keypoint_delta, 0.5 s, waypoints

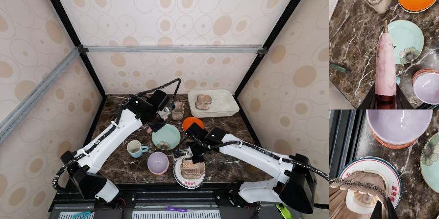R 121 672 223, -37 93 -7, -24 -2 97, 8. L -35 537 358, 11 90 42, 61 27 -74, 23. Camera 794, 1 77 64, 100 -1 0

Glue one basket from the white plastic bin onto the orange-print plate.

R501505499501501511504501497 L500500500487493517515506482
